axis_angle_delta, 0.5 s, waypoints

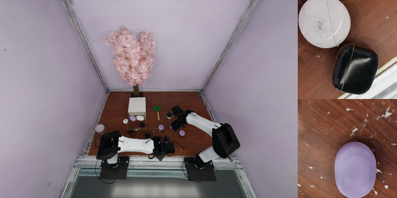R 252 -163 68, 11 8 -99, 61 -79 0, 45. L 57 -4 70, 14 -7 -99, -65 -75 -4, 60. Camera -116 50 876, 64 2 -77, 1 -100 -1

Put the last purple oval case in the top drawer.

right position: 0.6 -0.2 -0.4; rotation: 0.67 -0.73 0.13 2.4; gripper: 4.3
left position: 0.3 -1.0 -0.4; rotation: -0.81 0.18 -0.55 2.5; gripper: 6.1
